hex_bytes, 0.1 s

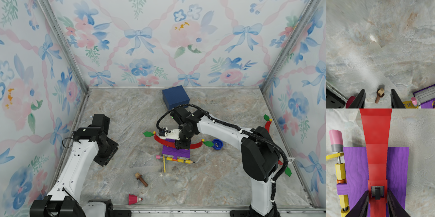R 71 814 423, -25 97 5, 18 0 98, 28. L -228 758 338, 1 99 16, 52 -14 84, 37. Camera 881, 0 78 62, 100 0 0

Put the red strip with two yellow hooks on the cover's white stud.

7FD8077FD800800800BDC800800800800800800950
